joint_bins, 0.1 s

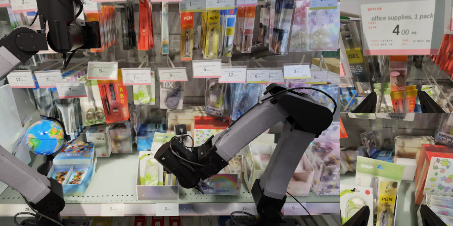R joints 85 77 32 3 75 40, 180 -61 171, 98 11 -19, 12 -99 4, 70. L joints -63 58 95 -38 -64 -2, 226 205 546, 100 1 0, 1 -100 0, 59. Camera -517 -37 609, 92 1 -39, 0 -100 -1

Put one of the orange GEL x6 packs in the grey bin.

123 108 120 135 125 109 193 128 128 128 128 128 128 166
